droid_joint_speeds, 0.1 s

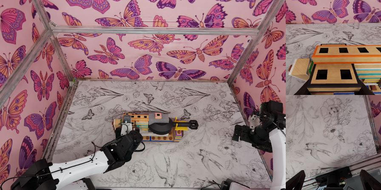R joints -23 66 71 -84 0 1, 184 -380 207, 18 -8 -98, -37 -93 0, 93. L joints -53 68 31 2 -46 -27, 282 132 149, 91 -2 -42, -3 -100 -1, 63. Camera -116 71 879, 64 -1 -77, 0 -100 1

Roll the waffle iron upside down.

[0.00, 0.00, 0.00, 0.00, 0.00, 0.00, 0.00, -0.09, 0.29, -0.41, 1.29, -0.20, 0.44, 0.35]
